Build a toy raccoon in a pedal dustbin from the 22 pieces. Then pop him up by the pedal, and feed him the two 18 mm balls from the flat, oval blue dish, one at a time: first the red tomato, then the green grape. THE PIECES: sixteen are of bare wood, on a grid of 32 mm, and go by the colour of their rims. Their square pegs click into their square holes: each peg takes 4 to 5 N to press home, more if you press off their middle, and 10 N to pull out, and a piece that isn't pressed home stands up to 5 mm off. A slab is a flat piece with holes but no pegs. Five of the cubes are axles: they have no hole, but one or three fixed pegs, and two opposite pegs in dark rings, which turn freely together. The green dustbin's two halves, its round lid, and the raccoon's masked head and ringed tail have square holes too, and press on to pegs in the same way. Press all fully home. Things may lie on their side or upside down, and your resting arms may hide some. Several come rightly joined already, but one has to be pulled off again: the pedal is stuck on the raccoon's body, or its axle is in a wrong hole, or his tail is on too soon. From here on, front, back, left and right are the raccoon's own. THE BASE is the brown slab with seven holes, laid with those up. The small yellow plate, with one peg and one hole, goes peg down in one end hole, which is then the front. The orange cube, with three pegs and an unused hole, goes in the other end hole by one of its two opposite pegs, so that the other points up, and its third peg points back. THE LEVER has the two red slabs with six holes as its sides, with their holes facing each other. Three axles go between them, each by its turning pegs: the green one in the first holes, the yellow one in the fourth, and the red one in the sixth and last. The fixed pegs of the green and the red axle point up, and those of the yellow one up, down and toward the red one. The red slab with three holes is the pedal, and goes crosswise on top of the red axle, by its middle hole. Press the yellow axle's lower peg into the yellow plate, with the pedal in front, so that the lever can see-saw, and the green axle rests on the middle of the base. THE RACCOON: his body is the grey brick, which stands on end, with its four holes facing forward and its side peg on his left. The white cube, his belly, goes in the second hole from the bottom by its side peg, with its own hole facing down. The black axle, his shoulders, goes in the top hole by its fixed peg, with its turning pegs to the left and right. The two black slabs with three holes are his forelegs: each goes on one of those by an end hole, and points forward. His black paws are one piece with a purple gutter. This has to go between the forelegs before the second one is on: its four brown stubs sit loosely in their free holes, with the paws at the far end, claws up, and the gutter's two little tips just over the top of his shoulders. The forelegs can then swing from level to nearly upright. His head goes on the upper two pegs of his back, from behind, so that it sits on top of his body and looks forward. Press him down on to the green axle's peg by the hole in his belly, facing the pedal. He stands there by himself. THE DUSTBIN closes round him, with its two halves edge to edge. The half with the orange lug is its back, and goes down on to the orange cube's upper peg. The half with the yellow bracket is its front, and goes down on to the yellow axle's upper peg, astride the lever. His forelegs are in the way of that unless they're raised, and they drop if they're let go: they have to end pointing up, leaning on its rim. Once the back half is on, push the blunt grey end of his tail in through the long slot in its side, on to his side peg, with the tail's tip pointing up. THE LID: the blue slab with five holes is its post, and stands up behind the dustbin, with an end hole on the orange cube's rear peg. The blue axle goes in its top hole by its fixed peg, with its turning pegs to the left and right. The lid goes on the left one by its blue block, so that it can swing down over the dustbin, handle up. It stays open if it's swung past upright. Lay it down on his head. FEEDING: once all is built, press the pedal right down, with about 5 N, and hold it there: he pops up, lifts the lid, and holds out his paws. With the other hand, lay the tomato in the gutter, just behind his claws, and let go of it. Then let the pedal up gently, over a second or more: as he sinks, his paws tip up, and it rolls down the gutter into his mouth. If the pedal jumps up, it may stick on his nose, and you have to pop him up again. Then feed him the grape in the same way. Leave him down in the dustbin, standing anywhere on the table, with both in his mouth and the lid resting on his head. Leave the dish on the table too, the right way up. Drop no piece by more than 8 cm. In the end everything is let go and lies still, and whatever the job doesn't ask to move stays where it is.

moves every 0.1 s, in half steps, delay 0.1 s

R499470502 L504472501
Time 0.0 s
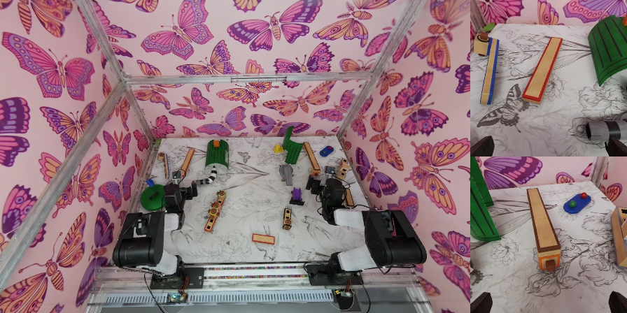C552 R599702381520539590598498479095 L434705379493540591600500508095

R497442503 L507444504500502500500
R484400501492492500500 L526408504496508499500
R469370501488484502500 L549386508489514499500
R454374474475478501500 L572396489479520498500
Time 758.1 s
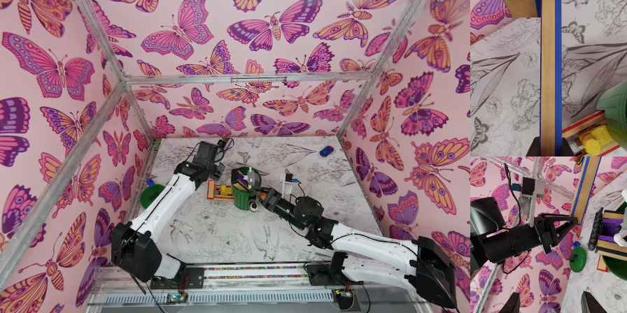C552 R513656341422501563526592530050 L477671377514575565589519458015

L562452437512530484490
L570444426513534481490
L567442425513536481490
L554450436512530484490
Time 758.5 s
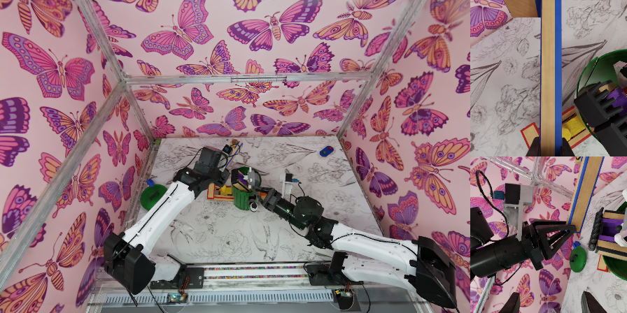C552 R513656341422501563526592530050 L484668369526573564584516448015

L551454434511530482490
L549458433509530483490
L539462444510526484490
L537458449510524484490
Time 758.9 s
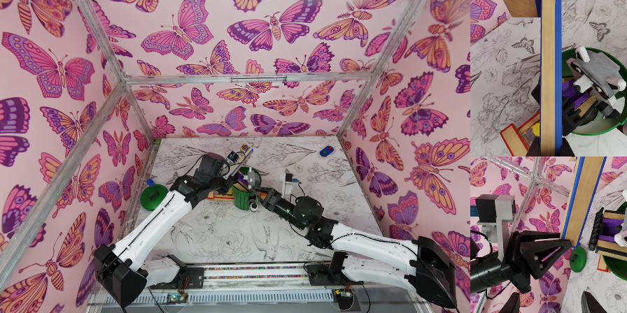C552 R513656341422501563526592530050 L492664359540570560575512436015

L532460453510522486490
L530462453510520486490
L526464456509520487490
L522464464509516487490
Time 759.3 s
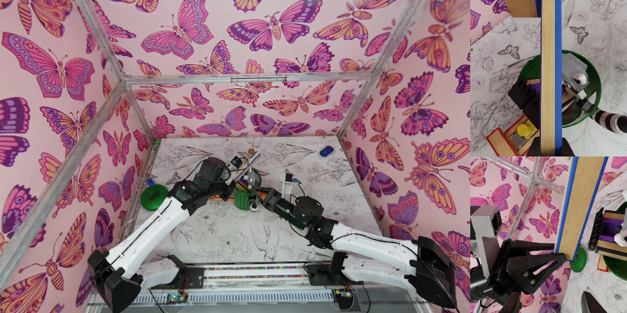C552 R513656341422501563526592530050 L496662353547568557570511429015

L520466469509514489490
L518470469509514489490
L515470474507512489490
L513470475509512489490
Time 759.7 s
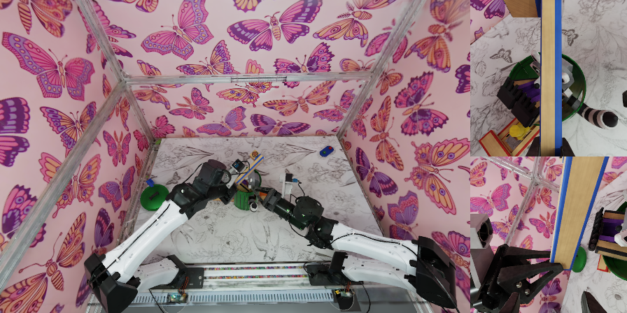C552 R513656341422501563526592530050 L498661349551566555567510426015

L515468474509512489490
L517468472509512489490
L514466479509510489490
L512468484509508489490
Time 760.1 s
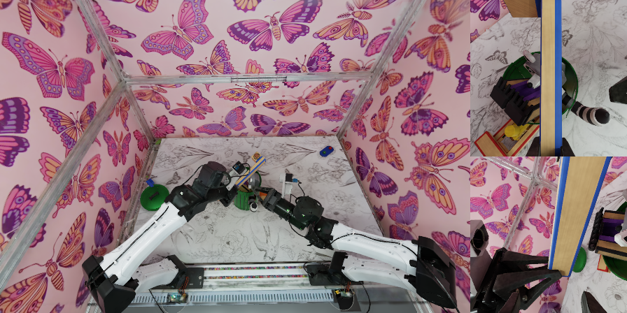C552 R513656341422501563526592530050 L499661347553566553565509424015

L509472487507508489490
L509472487508506491490
L509470489510506491490
L507470489510506491490
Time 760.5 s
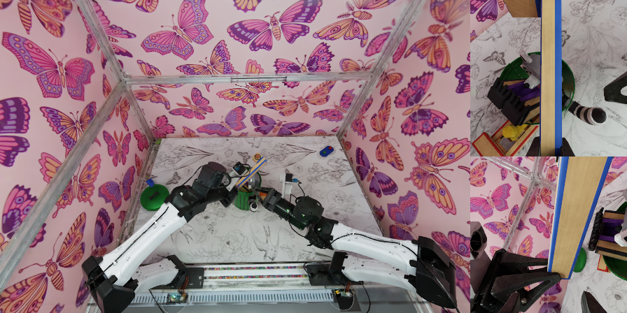C552 R513656341422501563526592530050 L499661346554566553564509424015

L505470490510506491490
L507470489510506491490
L507470489510506491490
L508470491508506491490
L508470491508504491490
L508468491509506489490
L508468491509504489490
L508468491508504491490
L508468491510504491490
L506468492510504491490
L506468492510504491490
L506468492510504491490
L506468492510504491490
L506468492510504491490
L506472494508504491490
L508480498506504492490
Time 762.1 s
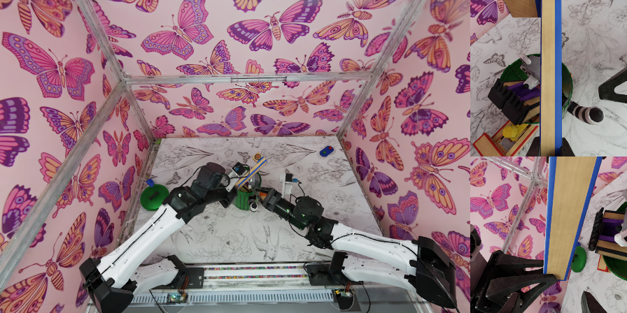C552 R513656341422501563526592530050 L499659345555564553563509423015

L508490500503502495490
L507494502
L507494502
L505494503
L505494503
L507494502
L507494502
L505494503
L505494503
L505494503
L505494503
L505494503
L505494503
L505494503
L505496503
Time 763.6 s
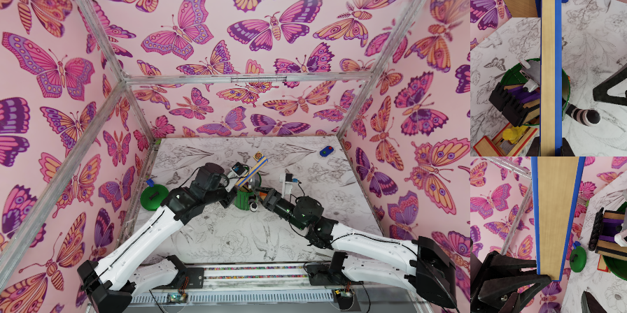C552 R513656341422501563526592530050 L499658345557563554563509423015

L504496501
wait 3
R499498502500502500500
R495494506499504498500
R497494503
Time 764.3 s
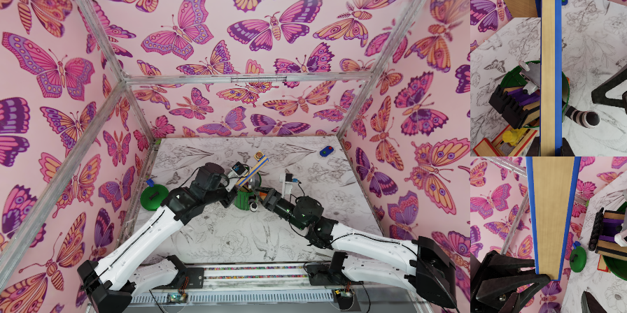C552 R513656341422501563526592530050 L500657345557562554563509423015

R499496502
R501506502
R501510502
R500510500
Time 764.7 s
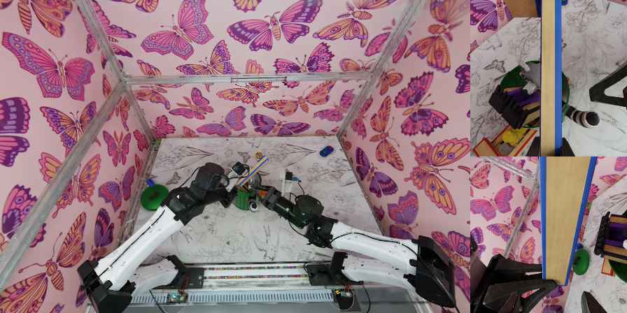C552 R512654342423500563525592531050 L500657345557562554563509423015

R500510500
R500512500
R500510500
R500508500
R499506498
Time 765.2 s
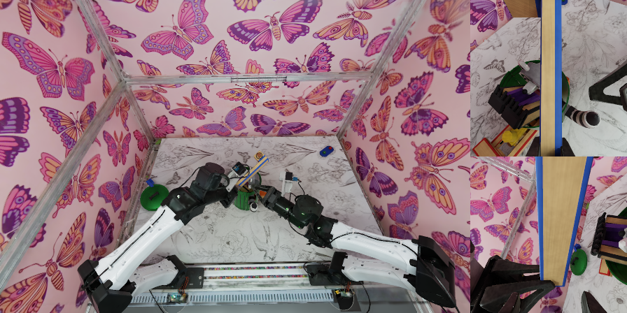C552 R512655342423501564526592530050 L500657345557562554563509423015

R499504498
R499504498
R499504498
R499504498
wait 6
R488502510499500502500
R477504522499502504500
R469502530500502506500
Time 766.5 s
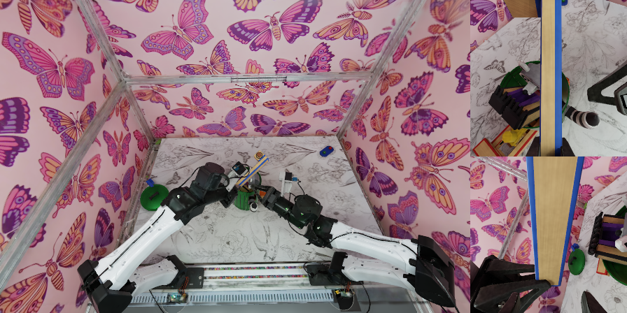C552 R512656343424503564528591529050 L500657345557562554563509423015

R471490530501502510500
R480476523505502515500
R483468520505500515500
R486470517504500513500
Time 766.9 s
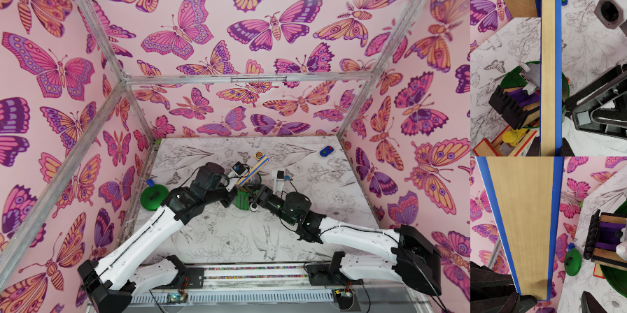C552 R507659346424505564529591528050 L500657345557562554563509423015

R486474517504500511500
R490478516502500512500
R488478516501500510500
R486478517501500510500 L505502494
